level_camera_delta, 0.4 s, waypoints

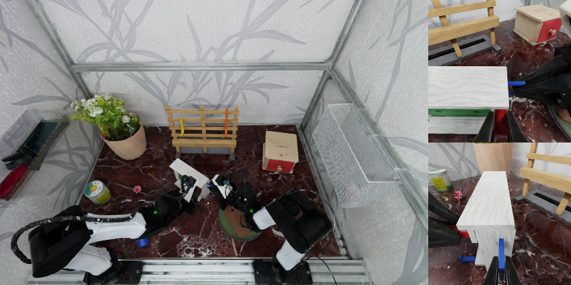R -18 801 403, -77 27 57, 59 0 80, 5. L -78 778 379, 54 42 73, 81 -1 -59, 12. Camera 898, -1 78 63, 100 1 0

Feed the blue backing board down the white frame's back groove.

R507501504500501499495 L503501513501499501488
